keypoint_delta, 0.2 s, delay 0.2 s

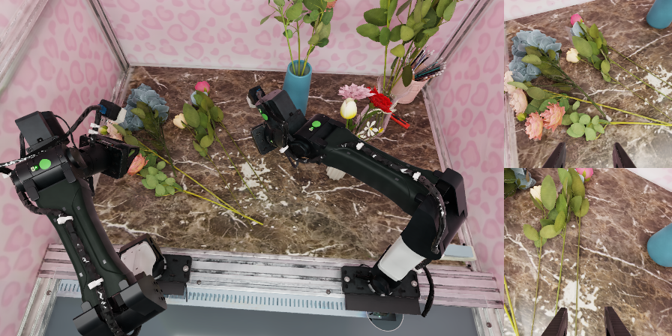R 24 659 444, -34 74 58, 85 -2 53, 32. L -284 591 354, 27 70 67, 92 1 -38, 40. Camera 871, 0 89 46, 100 0 0

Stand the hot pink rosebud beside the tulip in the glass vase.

R463529546502495507496496501 L500497498506503491499504497
